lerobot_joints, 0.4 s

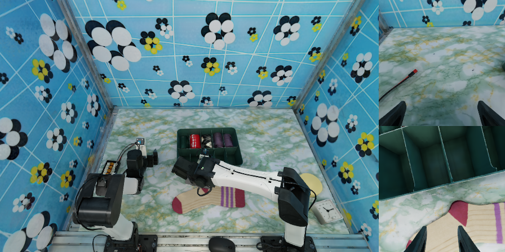R joints 65 111 90 -57 23 75, 236 40 105, 44 0 -90, -19 -98 -10, 38. L joints -2 90 22 43 -3 1, 388 296 68, 90 1 -43, 0 -100 -3, 90. Camera -114 71 879, 63 1 -77, 1 -100 -1
{"right_j1.pos": 64.9, "right_j2.pos": 111.1, "right_j3.pos": 90.3, "right_j4.pos": -57.3, "right_j5.pos": 23.4, "right_j6.pos": 74.6, "right_grip.pos": 42, "left_j1.pos": -1.8, "left_j2.pos": 90.1, "left_j3.pos": 22.5, "left_j4.pos": 43.0, "left_j5.pos": -2.7, "left_j6.pos": 0.8, "left_grip.pos": 100}

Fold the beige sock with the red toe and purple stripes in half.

{"right_j1.pos": 71.0, "right_j2.pos": 120.0, "right_j3.pos": 100.5, "right_j4.pos": -65.4, "right_j5.pos": 21.0, "right_j6.pos": 82.8, "right_grip.pos": 42, "left_j1.pos": -1.8, "left_j2.pos": 90.1, "left_j3.pos": 22.5, "left_j4.pos": 43.0, "left_j5.pos": -2.7, "left_j6.pos": 0.8, "left_grip.pos": 100}
